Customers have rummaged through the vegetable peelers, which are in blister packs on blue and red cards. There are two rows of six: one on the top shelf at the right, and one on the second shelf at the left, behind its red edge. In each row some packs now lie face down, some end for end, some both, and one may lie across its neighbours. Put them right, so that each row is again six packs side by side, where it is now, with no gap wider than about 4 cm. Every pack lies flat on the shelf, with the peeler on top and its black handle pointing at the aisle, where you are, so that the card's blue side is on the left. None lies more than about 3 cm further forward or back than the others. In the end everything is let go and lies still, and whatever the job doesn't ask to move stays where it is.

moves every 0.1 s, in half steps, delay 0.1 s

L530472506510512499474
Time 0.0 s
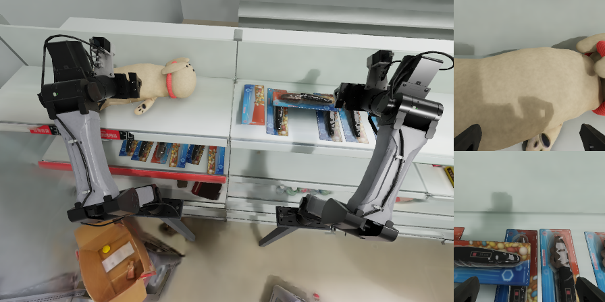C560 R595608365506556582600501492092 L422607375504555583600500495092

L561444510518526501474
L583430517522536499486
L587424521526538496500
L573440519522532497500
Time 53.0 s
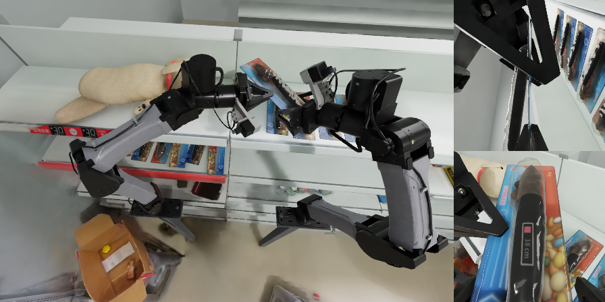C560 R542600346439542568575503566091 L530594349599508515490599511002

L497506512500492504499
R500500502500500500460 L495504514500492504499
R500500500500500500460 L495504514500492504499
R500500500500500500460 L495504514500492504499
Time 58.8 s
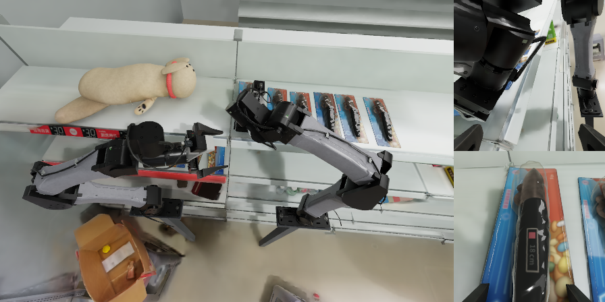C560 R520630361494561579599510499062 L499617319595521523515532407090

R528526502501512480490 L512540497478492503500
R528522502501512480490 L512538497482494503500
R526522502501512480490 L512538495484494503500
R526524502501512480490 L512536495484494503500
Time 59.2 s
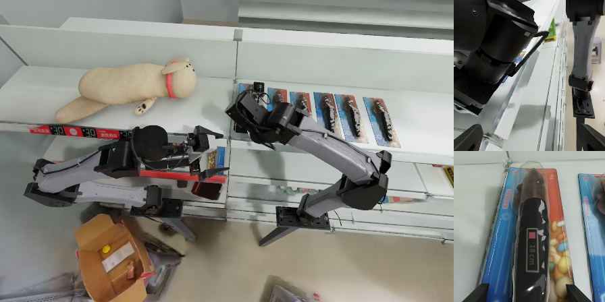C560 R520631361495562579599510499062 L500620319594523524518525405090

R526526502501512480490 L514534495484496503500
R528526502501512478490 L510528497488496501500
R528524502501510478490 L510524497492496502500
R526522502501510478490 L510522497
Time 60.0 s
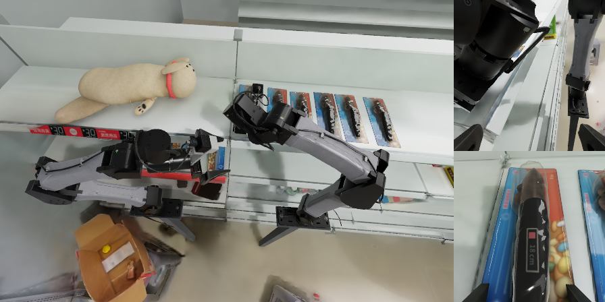C560 R520633361498562578600508497062 L500622318594525524520519404090

R522502501503506488490 L508510499
R514498501503504492490 L506502502
R508498501 L502494500
L502492500
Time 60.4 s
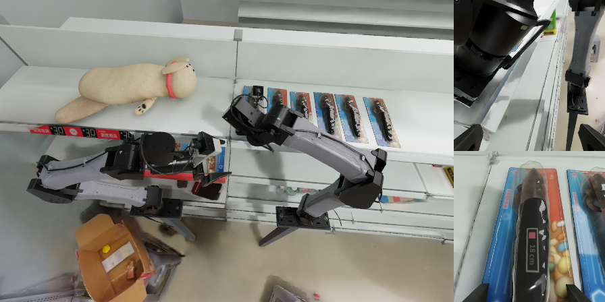C560 R523634362505561579600501494062 L501625318593527525520519404090

L500492500
L500496500
hold
hold
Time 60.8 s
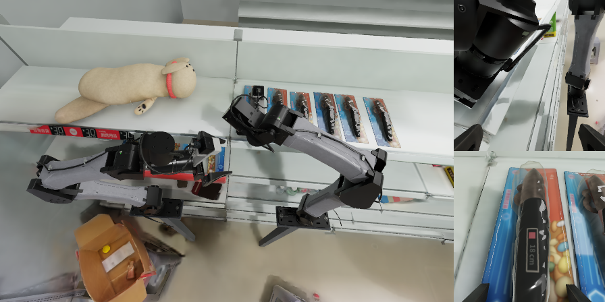C560 R523634362505561579600500493062 L501624318593526525520519404090

hold
R498500498498500502516 L512526497488496503500
R498500498498500502516 L526554496478490507500
R498500498498500502515 L530562496475488510500
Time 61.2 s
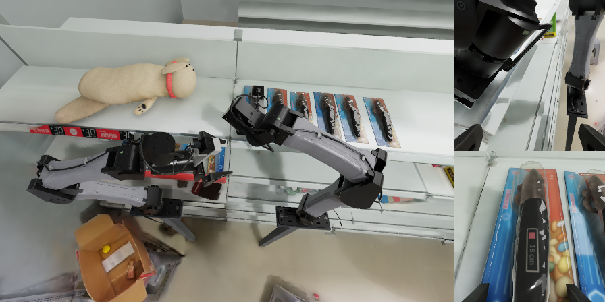C560 R523634362505561579600501493069 L502625318593527525521516404090

R498484494 L534572502473482512500
R497468490 L533572508475478510500
R497452488 L533574510474476508500
R501446486 L529578514479474509500
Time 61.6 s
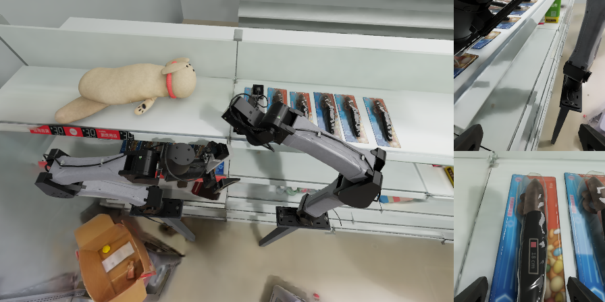C560 R522630361504561579600502494076 L508640317588539527528505404090

R507450486 L525578518481472509500
R509454485 L523580519483470509500
R509468487 L515550515488476505500
R513474483506502496500 L509552517490476505500
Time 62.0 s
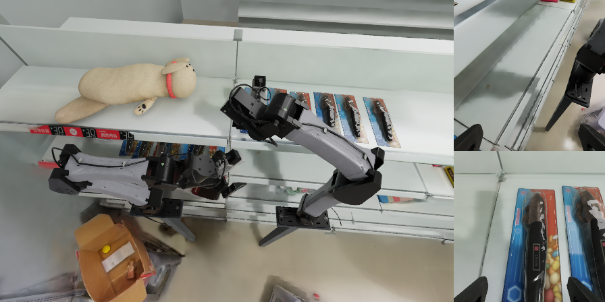C560 R522622359503561579600504494076 L512655319580550534539500408090

R517480479512502495500 L503560522492474506500
R516474475518504497500 L502580524495472510500
R521476481516506499500 L499568520497478510500
R523474481520506501500 L493562522497476508500
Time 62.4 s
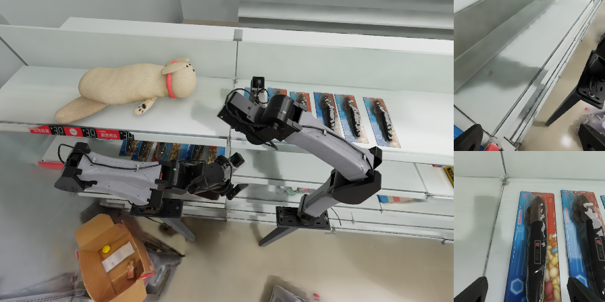C560 R521621356504556582600501495076 L513666321573555540549499413090

R525472478522504501500 L490560527499474508500
R520472475524504498500 L486578531499470510500
R517472481520504503500 L486566525499476510500
R515474483522504501500 L478562531501472510500
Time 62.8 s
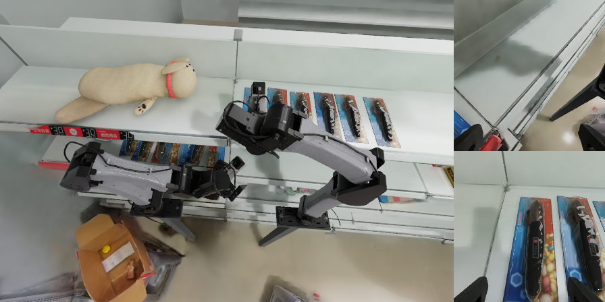C560 R521619353504549587600500495076 L512675324566559546557500418090

R515478481524504500500 L474556540502468508500
R513476477526502500500 L469564546503464510500
R517478485520502503500 L460566559503458510500
R520478495514504503500 L456556573504450506500
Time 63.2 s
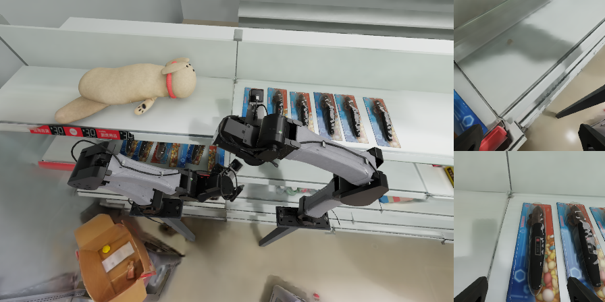C560 R520618350504541591600499496076 L509685328557562553567503425090

R522480501508504505500 L464538566506458502500
R518482501506504506500 L462528571508456499500
R516484499504502504500 L459520579510452499500
R516486499504502504500 L452520591510444497500
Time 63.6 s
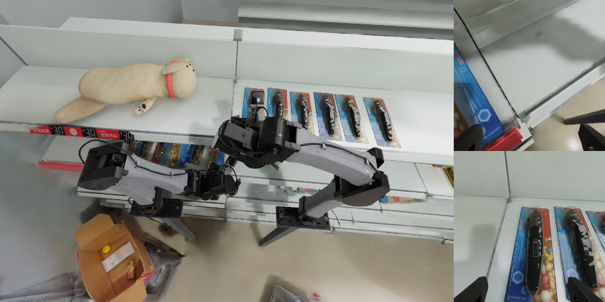C560 R520617350505538593600499495076 L505691337545562564580503440090

R514488499 L448520593512442499500
R510494499 L449514585512444497500
R504500500 L455508575512450495500
R500504500 L464500564512458495500
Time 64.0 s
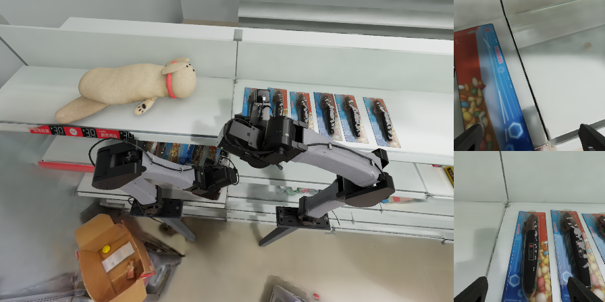C560 R522615349505536593600501494076 L497697350525559577594504466090

R498504500 L477492548510470495500
R498504500 L480490539510476497500
R498504500 L482490535510478499500
R498502500 L480494535510478501500
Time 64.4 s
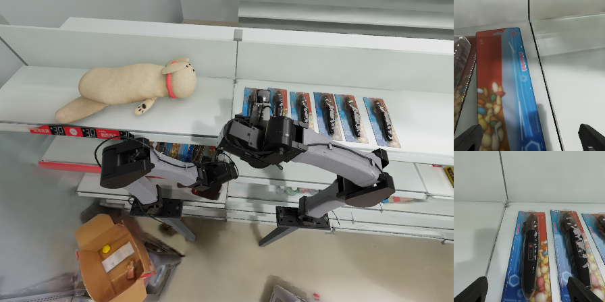C560 R522615349505536593600501494076 L494697355518556581597500478090

L480496533508478503500
L482496531508480503500
L484494529506482504500
L482496529506482504500
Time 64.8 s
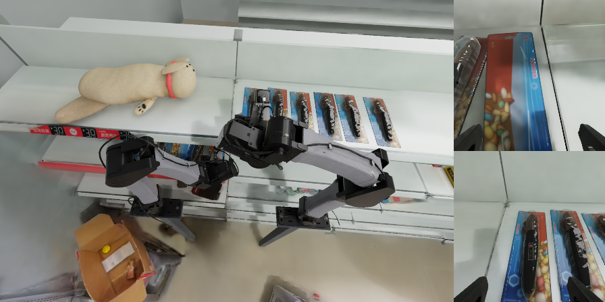C560 R522615349505536593600501494076 L493698358513555583599500484090

L482494529506482504500
L483494523506486506500
L487494517506490506500
L491494513504492506500
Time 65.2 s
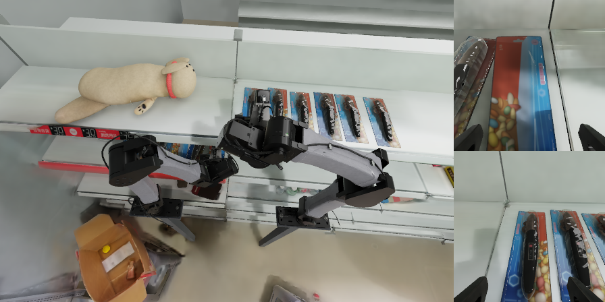C560 R522615349505536593600501494076 L492698361510554584599498489090

L489496513504492508500
L489496511502492508500
L489496513502494508500
L489498509502494508500
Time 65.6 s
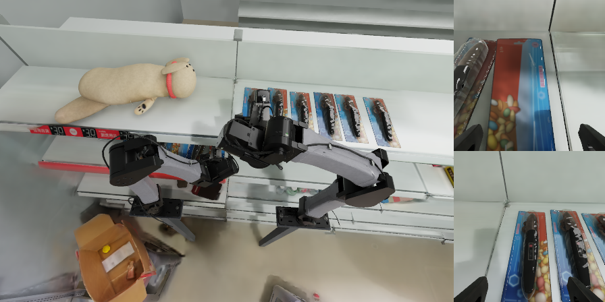C560 R522615349505536593600501494076 L492697362509553585600497491090

L486502505501496510500
L490504501501498510500
L492504499498500506500
L494502498
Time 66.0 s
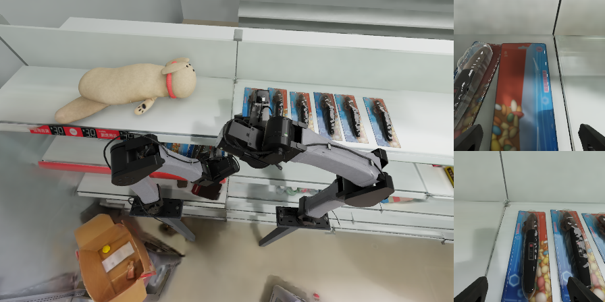C560 R522616350506536593600501494076 L491697362506552585600500493090

hold
hold
hold
hold
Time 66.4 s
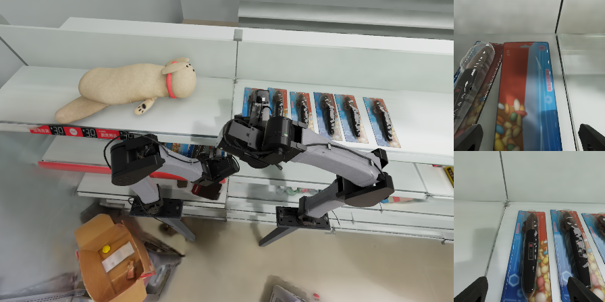C560 R522616350506536593600501494076 L490697362505552585600502493090

hold
L500520494494500500500
L499534490490498501500
L499540488488498501500
L499546486486500501500
L501542486486500501500
L501540486488500499500
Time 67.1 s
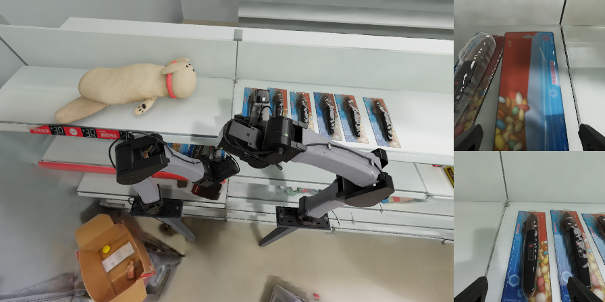C560 R522615350506536593600501494076 L489701362503555583600503494090

L501538486488500499500
L501532486490500499500
L501532486490500499500
L499532486488500501500
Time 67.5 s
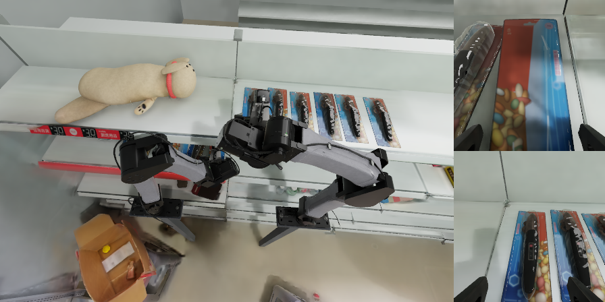C560 R522615350506536593600501494077 L489704361502558582600503495090

L499534486488500501500
L501526488490502501500
L503518490494502500500
L503514490
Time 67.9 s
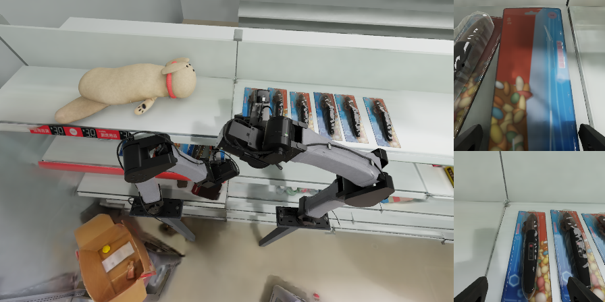C560 R522615350506536593600501494077 L489706360502560580600503496090

L501514492
L501514492
L501514492
L501514492
L501512492
L502510494
L502506496
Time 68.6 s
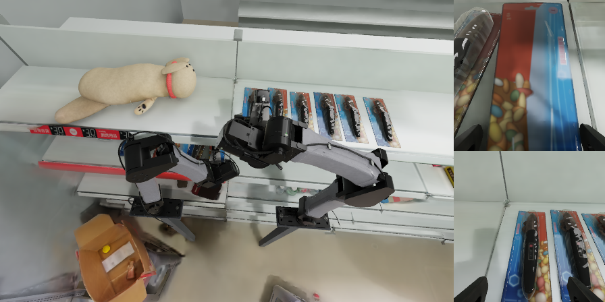C560 R522615350506536593600501494077 L489708360501561580600503496090

L500504496
hold
hold
hold
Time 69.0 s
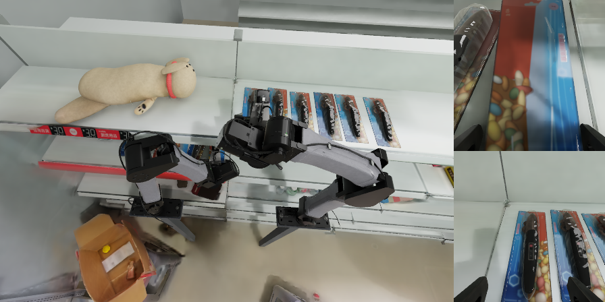C560 R522615350506536593600501494077 L489708360501561579600503496090

L500500498500500500460
L500500500500500500460
L500500500500500500460
L498500500500500500460
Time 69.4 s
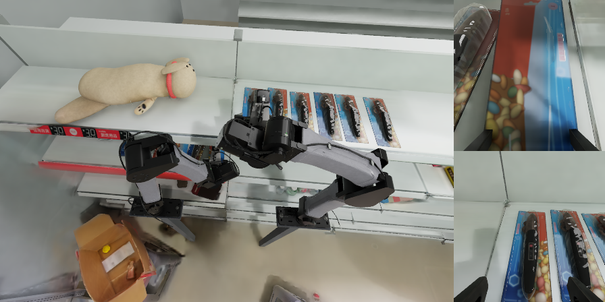C560 R522615350506536593600501494077 L489708359502561579600503496062

L498500500500500500460
L498500500500500500460
R502506498491500509515 L500476496504500500490
R502508498485498517515 L499458492508500499490
